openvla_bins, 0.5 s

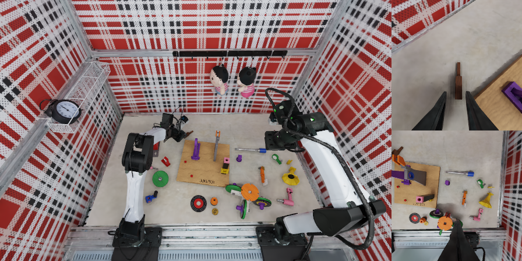R 311 63 712, 1 33 94, 100 -1 0, 0. L -76 19 1077, 50 7 86, 70 55 -45, 36. Camera 880, 0 -64 -77

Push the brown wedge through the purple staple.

128 128 128 128 128 128 1 136 130 140 127 128 128 97
